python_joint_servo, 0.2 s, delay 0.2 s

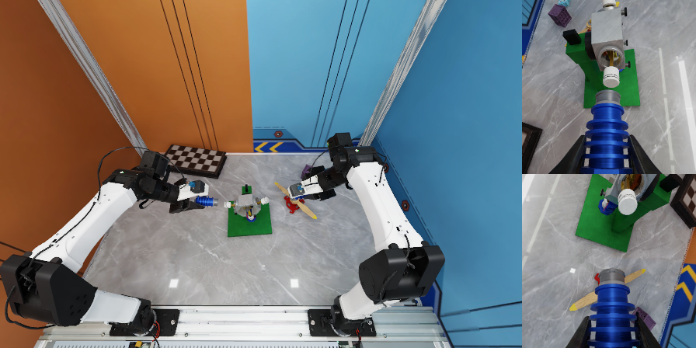R joints 4 94 98 -76 -27 -107, 341 -204 234, 23 48 -85, 85 32 41, 40. L joints -10 85 79 -58 39 75, 317 143 212, 19 -67 -72, -97 -3 -23, 39. Camera -54 -64 796, 64 1 -77, 0 -100 -1
right.servo_j([0.071, 1.634, 1.713, -1.320, -0.473, -1.866])
right.gripper.move(0.040)
left.servo_j([-0.167, 1.491, 1.384, -1.010, 0.681, 1.303])
left.gripper.move(0.039)

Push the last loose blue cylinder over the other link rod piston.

right.gripper.move(0.000)
left.servo_j([-0.214, 1.469, 1.311, -0.906, 0.646, 1.243])
left.gripper.move(0.000)
